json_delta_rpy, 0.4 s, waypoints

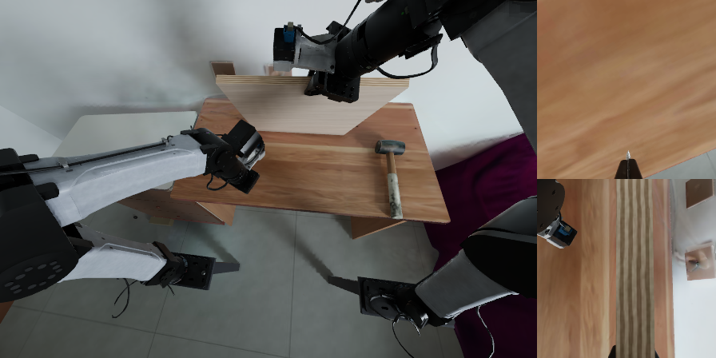R 368 -24 328, 40 48 -78, 89 -1 45, 17. L 268 136 56, 16 -8 -98, -46 -89 0, 2. Camera 46 5 570, 43 11 -90, 12 -99 -7

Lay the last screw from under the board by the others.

{"right": {"position": {"x": -2.0, "y": 1.5, "z": -0.4}, "rotation": {"roll": 0.0, "pitch": 0.0, "yaw": 0.4}, "grip": 0.02}, "left": {"position": {"x": 45.3, "y": 136.9, "z": -0.4}, "rotation": {"roll": 0.2, "pitch": 0.0, "yaw": 0.1}, "grip": 0.00}}
